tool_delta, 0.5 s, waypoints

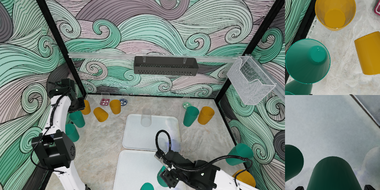R 117 716 182, -34 90 29, 68 3 73, 64. L -386 654 505, -16 92 36, 93 1 37, 36. Camera 852, 1 72 69, 100 -1 0

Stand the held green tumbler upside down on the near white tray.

R494501521498501499459 L492496510502494502500
